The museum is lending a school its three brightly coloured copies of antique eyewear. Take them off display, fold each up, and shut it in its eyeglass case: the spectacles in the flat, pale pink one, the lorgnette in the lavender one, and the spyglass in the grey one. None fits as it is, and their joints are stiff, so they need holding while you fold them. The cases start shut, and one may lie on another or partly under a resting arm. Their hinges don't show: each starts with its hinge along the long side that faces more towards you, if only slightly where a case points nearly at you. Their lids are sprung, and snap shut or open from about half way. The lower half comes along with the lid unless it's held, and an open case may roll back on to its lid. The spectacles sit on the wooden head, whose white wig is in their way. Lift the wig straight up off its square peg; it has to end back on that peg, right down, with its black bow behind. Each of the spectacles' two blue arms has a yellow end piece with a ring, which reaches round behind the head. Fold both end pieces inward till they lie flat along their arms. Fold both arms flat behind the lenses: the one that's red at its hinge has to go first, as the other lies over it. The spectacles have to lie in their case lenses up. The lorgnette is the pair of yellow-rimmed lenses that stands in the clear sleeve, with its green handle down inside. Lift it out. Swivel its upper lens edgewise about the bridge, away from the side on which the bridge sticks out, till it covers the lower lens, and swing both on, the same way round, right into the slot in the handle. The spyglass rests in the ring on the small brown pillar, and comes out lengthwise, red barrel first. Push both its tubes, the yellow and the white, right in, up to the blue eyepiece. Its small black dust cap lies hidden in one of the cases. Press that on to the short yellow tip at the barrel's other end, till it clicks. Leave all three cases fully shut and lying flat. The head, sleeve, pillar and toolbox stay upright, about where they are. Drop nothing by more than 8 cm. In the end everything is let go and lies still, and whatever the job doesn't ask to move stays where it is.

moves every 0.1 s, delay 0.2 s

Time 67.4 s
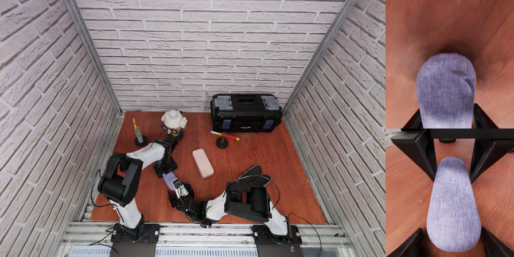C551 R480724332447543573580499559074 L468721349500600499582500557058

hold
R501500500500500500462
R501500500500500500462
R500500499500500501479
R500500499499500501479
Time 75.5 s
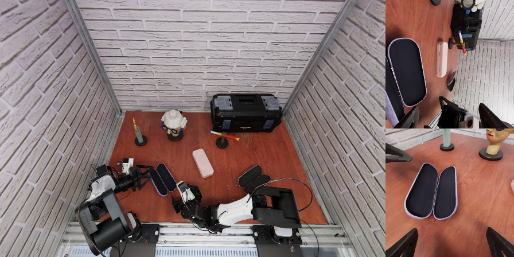C551 R487710323447544573581499559088 L453694339579530553524405519074

R498497500
R498497500
R498498500
R498499500
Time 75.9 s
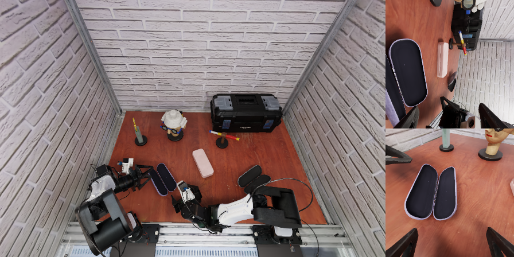C551 R487710323447543573581500559088 L453695339579531553525405518074

R498499500
R498499500
R498499500
hold
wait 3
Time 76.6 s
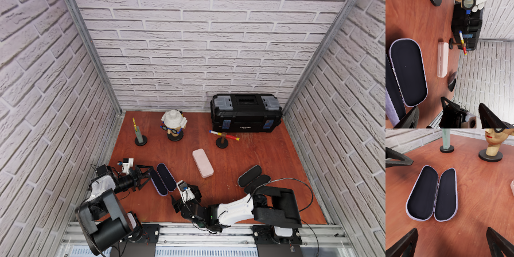C551 R487709323447543573581500559088 L453695339579531553525405518074

R503481515509484500460 L490504511500502516461
R505463529519468501460 L480507523500504533461
R519456546522462501478 L472501536505504544479
R524453551523461502500 L467494544509502548500
R524457544523460501500 L465491546512498547500
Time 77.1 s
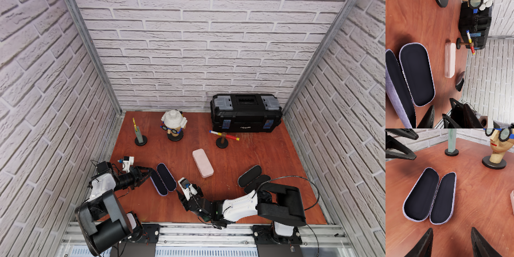C551 R490706330439540568573495568048 L452696342575543550540410517035

R524463536522458500500 L464489547514494546500
R526467535520459499500 L462483551518490546500
R528467535519460500500 L461476555522488545500
R526462537519463501500 L460468558527484543500
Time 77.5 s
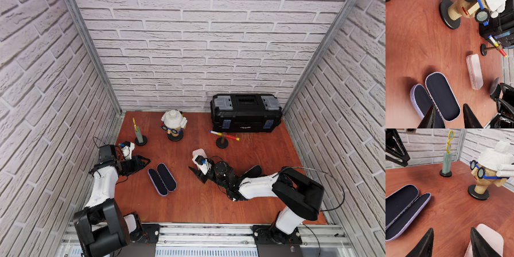C551 R505692356421527555551480583047 L445694354548568555580440505034

R526463539518467501500 L459461560532481540500
R520479531513475499500 L459455560537478537500
R515495525507484498500 L461453557540475533500
R506509507501488497500 L463453552541473527500
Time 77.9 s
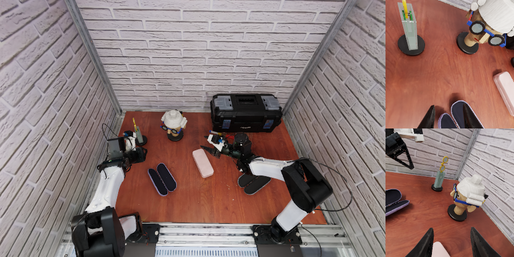C551 R517675377410513542534461586047 L438689368515565574597475502034

R500513497498491498500 L465450550544472523500
R499514494497493498500 L467457545541473517500
R500514495497495499500 L471463539538475513500
R500513497498496499500 L479474530528481509500
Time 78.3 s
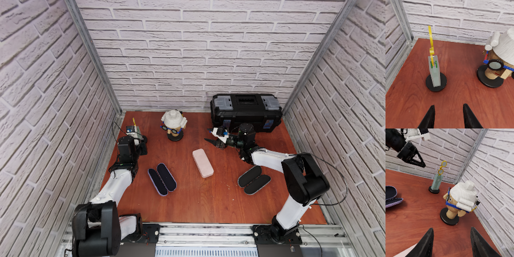C551 R518674380408513537529458586047 L432685380490544589599495514034

R500512497498496499500 L486484522520487506500
R500511498498497499500 L490483513514492503500
R501506499 L492483507511494502500
R502503500 L494483504509496501500
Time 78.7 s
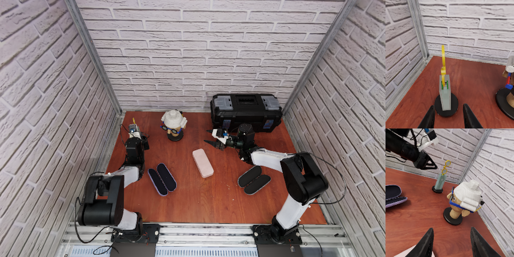C551 R518676379407514533525459588047 L428686388473527593596500528034

R502501500 L496486503507497501500
L497489503506497501500
L497491502505497501500
L497493502504498500500
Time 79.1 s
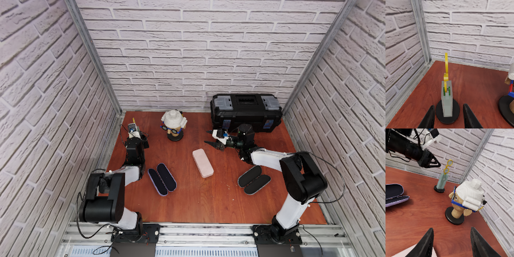C551 R518677379406515532524460588047 L427684389471522593595500530034

L498496501
L499499501
hold
hold
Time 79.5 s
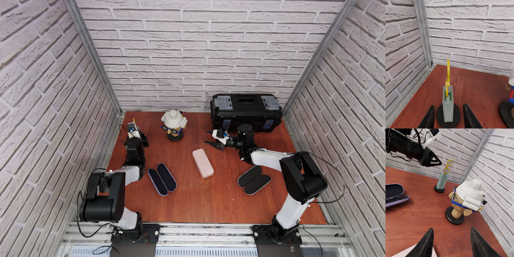C551 R518677379406515532524460588047 L427682389469518593595499531034

hold
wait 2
L496492514
L492484527
L490480537500500500500
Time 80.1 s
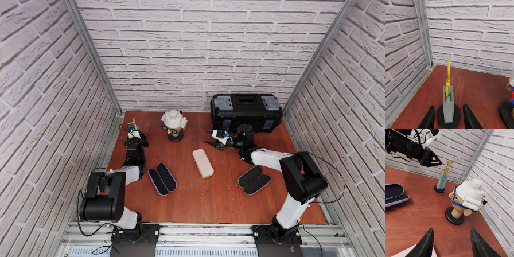C551 R518677379406515532524460588047 L427682390469518593595499532034

L489480538
L491493531499500500490
L493502526497501500490
L494505519497501500494
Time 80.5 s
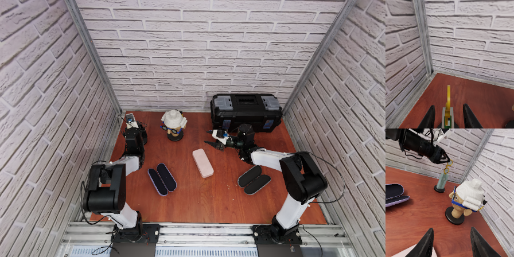C551 R518677379406515532524460588047 L423675401467516593594498534030

L495502514
L497498509
L499496506
L499496505
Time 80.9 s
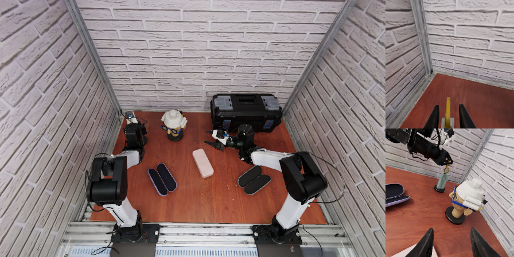C551 R518677379406515532524460589047 L422678405467518593594499534024

L499496504
L499496504
L499496504
L499497504
L500499502
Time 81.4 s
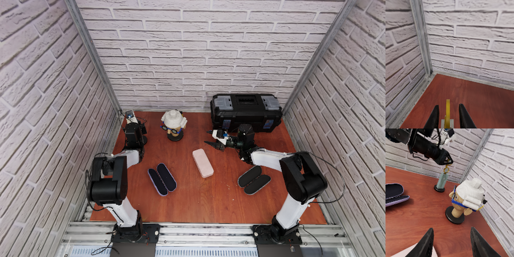C551 R518677379407515532524460588047 L422678406467518593594499533024

hold
hold
hold
hold
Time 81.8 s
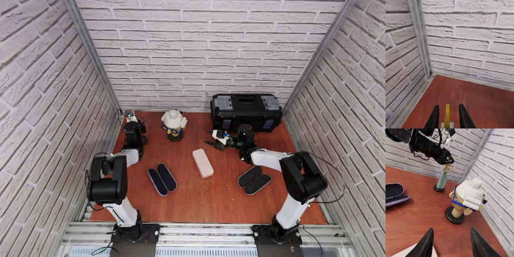C551 R518677379407515532524460588047 L422677407468518593595499533024

hold
L499500500500500500476
L498500500500500500476
L498500500500500500492
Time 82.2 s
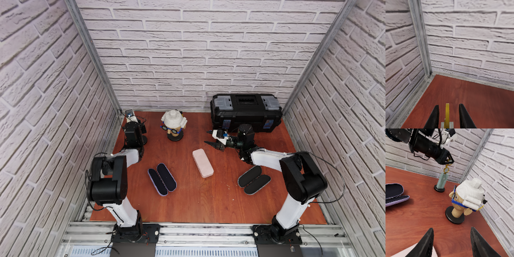C551 R518677379407515532524460588047 L422677407468519593595499533016

hold
hold
hold
hold
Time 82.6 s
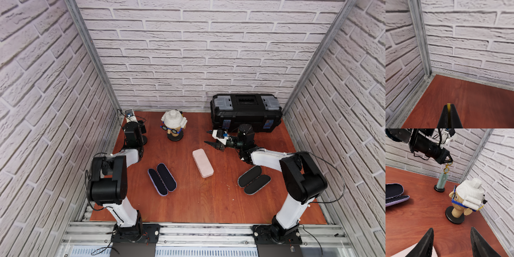C551 R518677379407515532524460588047 L421677407468519593595499532003

hold
L500491500
L500482500
L500471500
L500460498
L501446496503500500498
L501439495504500500498
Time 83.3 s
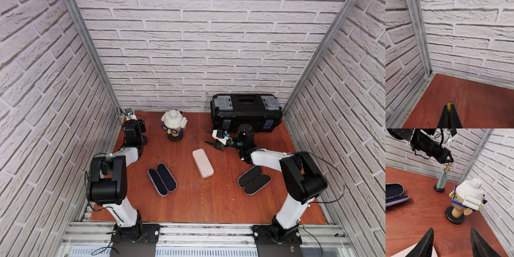C551 R518677379407515532524460588047 L421676408468522592595500532003

L501438495503500500498
L501440495
L501446493
L501452492
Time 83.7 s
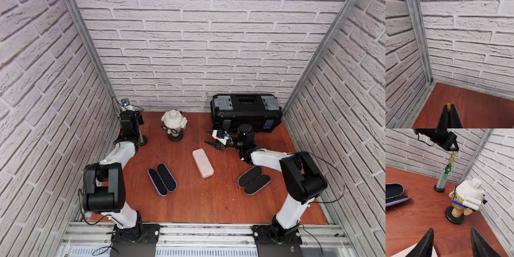C551 R518677379407515532524460588047 L421659408468519593595499532003

L501462492
L501470492
L501481492
L501487492
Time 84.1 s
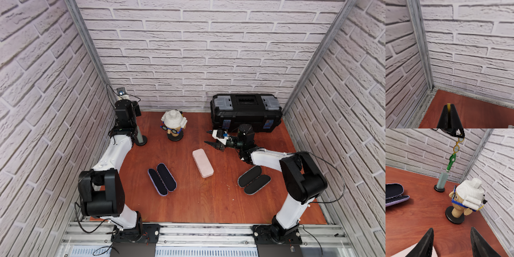C551 R518677379407515532524460588047 L421646409468519593595500532003

L501487492
L501484493504500500498
L501482493505500500498
L501481493505500500498
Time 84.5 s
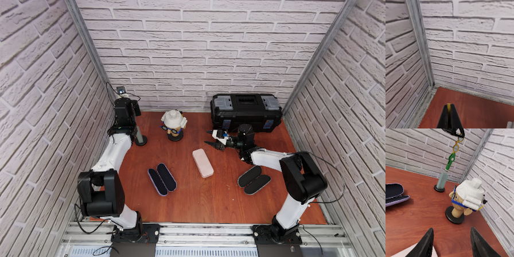C551 R518677379407515532524460588047 L421647409468522592595501532003

L501483494504500500498
L501488496503500500498
L501495499
hold
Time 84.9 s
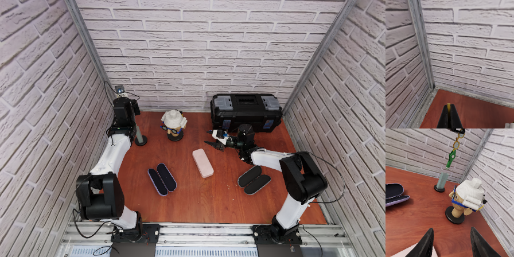C551 R518677379407515532524460588047 L421643407468519593595500532003

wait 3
L524489489509513492498
L548478477518527484498
L562474464523533480498
L566471458525534479498
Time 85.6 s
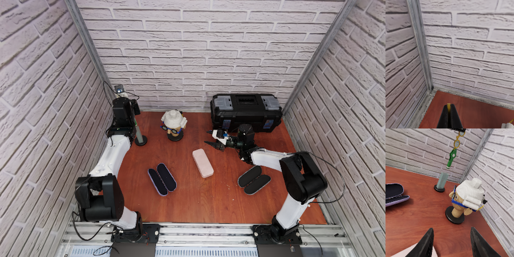C551 R518677379407515532524460588047 L425641404476516596597493525003

L566477461523530481498
L567486463521527483498
L567496467517523485498
L564501469515518486498
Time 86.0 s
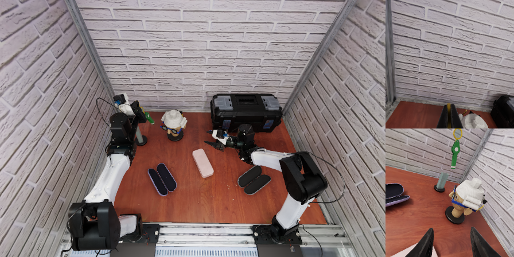C551 R518677379407515532524460588047 L441634392503496600597475496003

L562506473513514488498
L560509476511510489498
L556515481508506491498
L553521486505504493498
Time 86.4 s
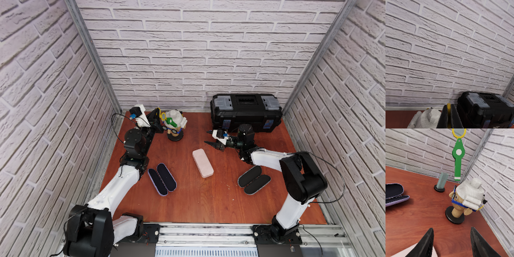C551 R518677379407515532524460588047 L468635382526480594588465468003

L541527493500502497498
L530529496497502499498
L514520498
L503515500
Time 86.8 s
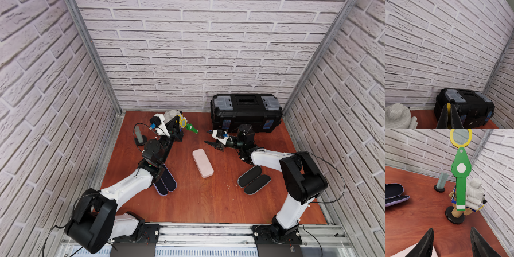C551 R518677379407515532524460588047 L487640377534476591583462459003

L499514501498498501498
L499516501498498502498
L500517501497499502498
L501518501497499503498
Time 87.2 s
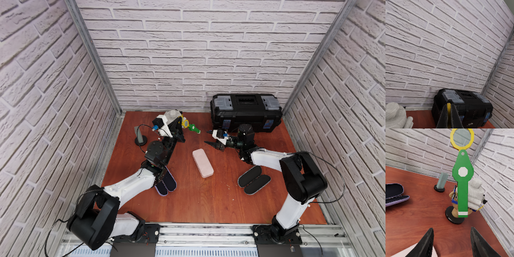C551 R518677379407515532524460588047 L487640377533474591582461459003

L502516502497500503498
L502510501
L501503500
hold
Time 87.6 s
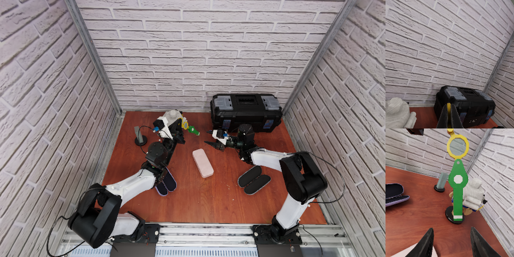C551 R518677379407515532524460588047 L486644378532477592584461461003

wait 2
R490503508
R480506515499499501500
R473508521
R468511522498498502500
R472511517498499502490
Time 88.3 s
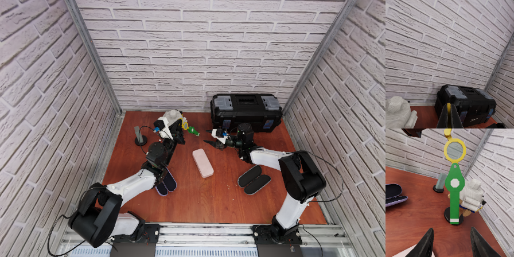C551 R516677381406515532524460588047 L487644378532477592584462461003

R476507515499500502490
R482503512500501502494
R485502509
R490502507
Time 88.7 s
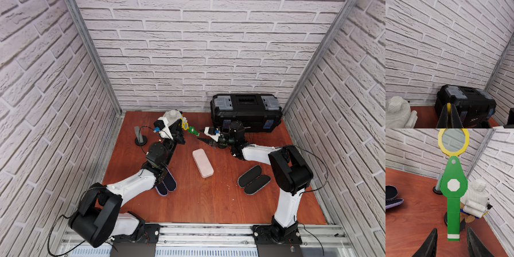C551 R508679385406515530523461589037 L487644378532477592584462461003

R492503507
R493504506
R493504506
R493504505
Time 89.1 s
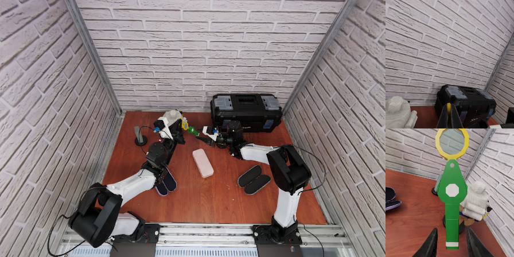C551 R507679385406514531523461589037 L487644378532477592584462461003

R493505505
R495504504
R497502502
R499499502
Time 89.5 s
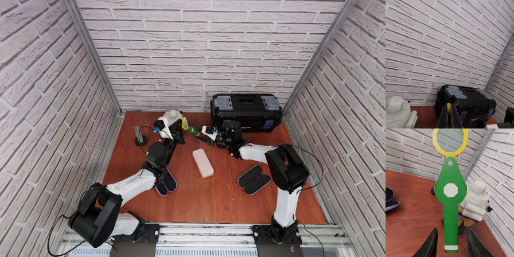C551 R506680386406514531524461589037 L487644378532477592584462461003

R499497501
hold
hold
hold
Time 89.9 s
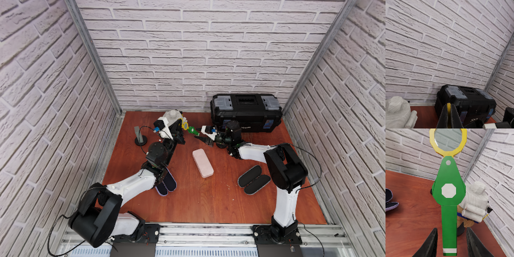C551 R506680387406513531524461589037 L487644378532477592584462461003

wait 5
R500502499499500499469
R499503498499500499469
R499503498499500499487
R500502499499500499491
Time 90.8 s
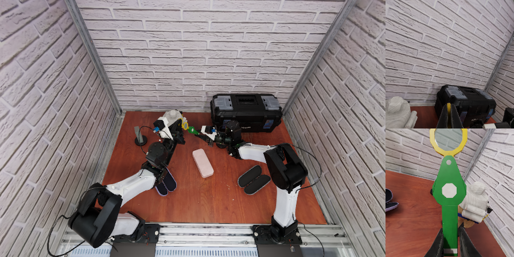C551 R505680387406513531524461589018 L486644378532477592584462461003

R500503499499500499491
R500502499499500499491
R500502499
R500502499
R500502499 L503502503490504504498
R500502499 L505503505481508509498
L509504507473513513498
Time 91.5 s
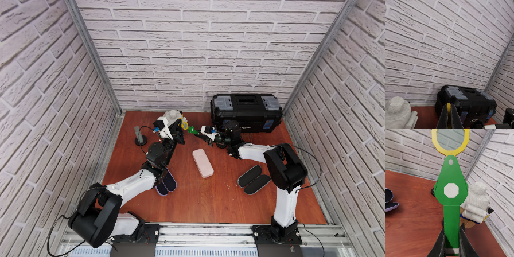C551 R505680386406513531523461589016 L486644378532477592584462462003

L512506508469516515498
R502500501 L513510507468517516498
R503501501 L513513503466517516498
R503501501 L512516501466517516498
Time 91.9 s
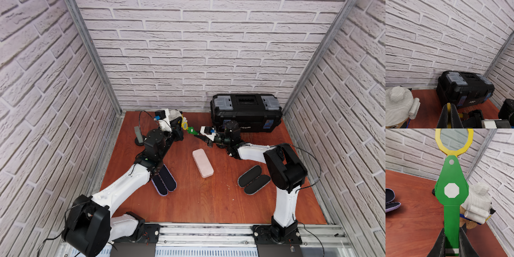C551 R504680386405513530523461589016 L487644381541503591585462463003

R503501502 L512518500466518516498
R502501502 L511520496467517516498
R502501501 L510521493468517515498
L508520490474514513498
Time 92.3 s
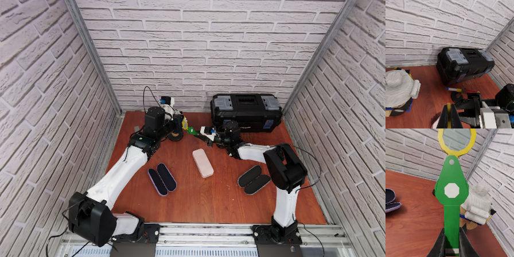C551 R504680386405513529522461589016 L489645384550537578585462464003

L505519490479512510498
L504517488486509507498
L503515489490507505498
L503512489493505504522
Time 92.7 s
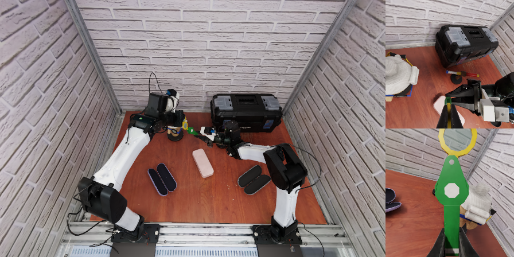C551 R504680385405514529522461589016 L491647385553559562585462464003

L503509492495505503522
R500498500 L496497486497505502515
R499493498502498503490 L487484481498504500500
R498491497503497503490 L486473474501508492500
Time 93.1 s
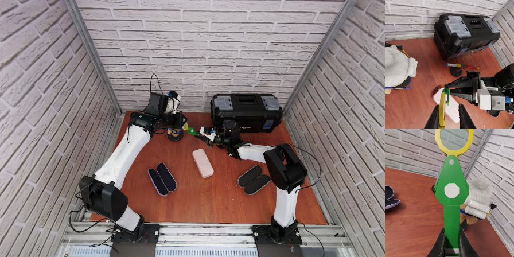C551 R505683386407517532524463590016 L491650382553563557585462463024

R498491498503497503490 L487464467504512485500
R502485483500493505490 L495461463507518476476
R507479469495489508490 L505467461507524470476
R511473457491486510490 L517473464507528466492
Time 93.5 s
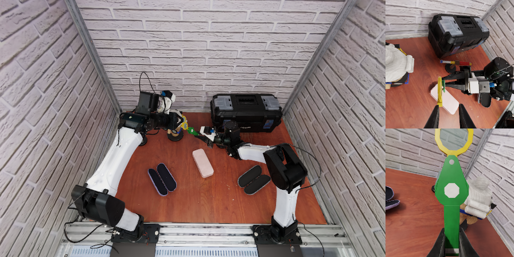C551 R505682386406516531524464590016 L486641374564555553577454455008

R512465453491485511490 L523474468508530464500
R512463452491484512490 L528473470509528465500
R512467451489483512490 L529469471511526467500
R512471451488483511490 L527467474512522471500
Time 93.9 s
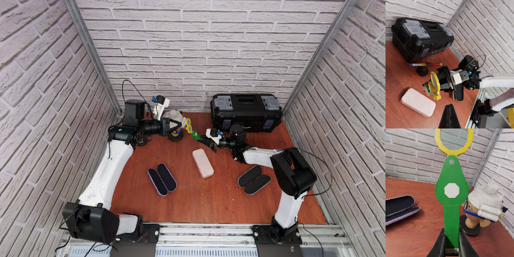C551 R509675373402509519516476596016 L490638364589528536545435439000

R512472451487483511490 L524466476512519474500
R512471453488483510490 L521468478511516477500
R512471455489484510490 L517471480510514480500
R510475464492487508490 L512477486508510484500
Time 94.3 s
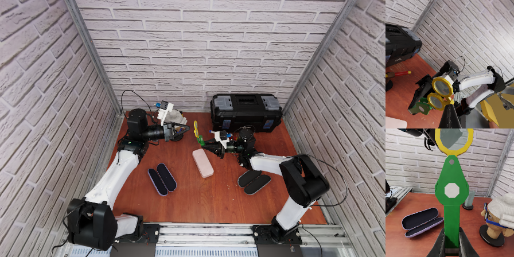C551 R513669360400501505505489599016 L498635358598503521517431430000

R508481472493490506490 L508484490506507487500
R505487484496494504490 L503489494504503491500
R503491491498496502490 L501493497502501495500
R501494496 L500496500
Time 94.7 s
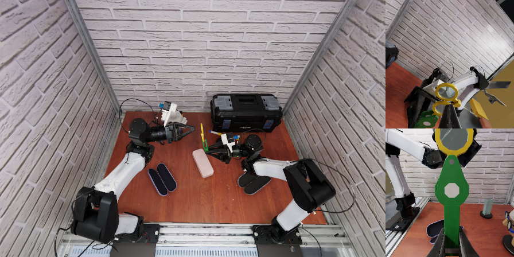C551 R516663350400494493493499600016 L502629353599487509498435424000

R501497498 L500500503
R501497500 L500502503
R501498500 L500502504
R501498500 L500503504
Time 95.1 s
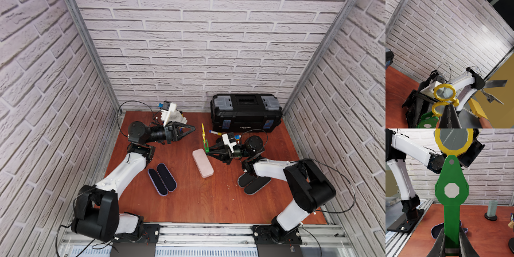C551 R516662348401492491491500600016 L502627352599485507496438422000

L501504504
L501504504
L500503504
L500501503
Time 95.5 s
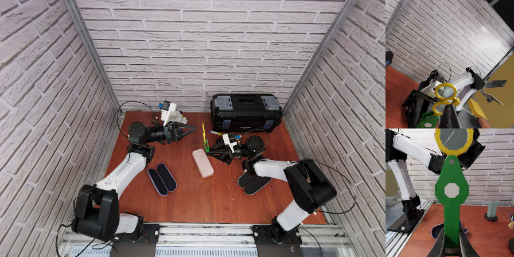C551 R516661348401492490490500600016 L502628352599484507495437423000

L500500502
hold
hold
hold
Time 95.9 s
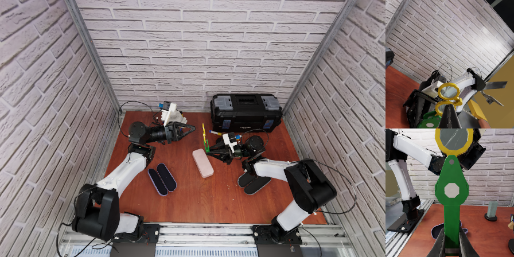C551 R516661348401492490490500600016 L502628353598484508496436423000

hold
L506488503
L511475507499499499500
L517469508
L520468509502498498500
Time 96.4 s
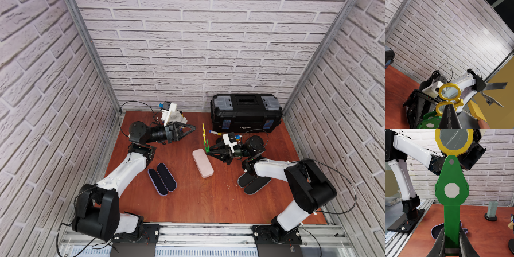C551 R516661348401492490490500600016 L503627353598484508496435424000

L518481507
L515490507
L508495506
L503493504
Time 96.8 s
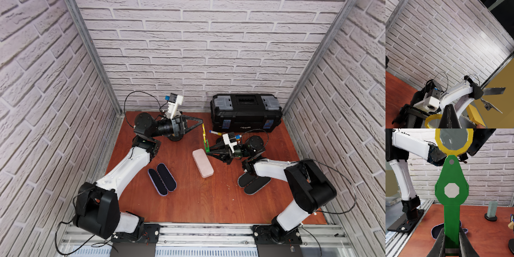C551 R516661348401492490490500600016 L509620355598483508495435424000

L502501500503499500500
L504509497503500500500
L506517495503500500500
L507525494
